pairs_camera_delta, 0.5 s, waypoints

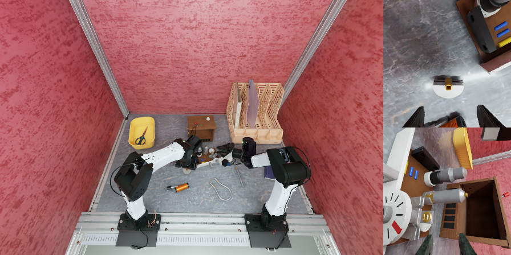R 166 137 948, -85 -11 51, -18 -86 -47, 30. L -28 219 879, 3 53 85, 98 15 -13, 63. Camera 891, 1 -63 -77

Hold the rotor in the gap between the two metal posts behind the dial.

R: position x=+0 y=+0 z=+0 grip=-1 | L: position x=+2 y=+21 z=+38 rotation rx=+0.5 ry=-1.6 rz=-2.9 grip=+1
